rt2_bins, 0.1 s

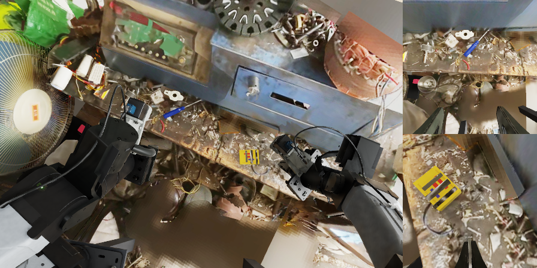R 292 -208 15, 33 47 -82, 84 -54 3, 5. L 259 118 138, 57 -13 -81, -23 -97 0, 63. Camera 135 -30 708, 28 5 -96, 16 -99 0

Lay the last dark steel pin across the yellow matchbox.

0 129 131 135 128 128 118 249 128 128 128 128 128 128 79
